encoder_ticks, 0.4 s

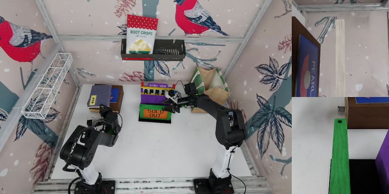R joints 12 113 83 -27 -61 -54, 415 -70 163, 7 91 -40, 100 -9 -1, 49. L joints -20 97 29 64 -51 -92, 403 306 174, 84 53 -5, 6 1 100, 8. Camera -128 72 919, 63 -3 -78, -2 -100 2
2184,3339,2998,1738,1356,1435,49,1823,3151,2383,2777,1469,1005,8

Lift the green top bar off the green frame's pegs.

2183,3360,2978,1769,1350,1431,50,1823,3151,2383,2777,1469,1005,0
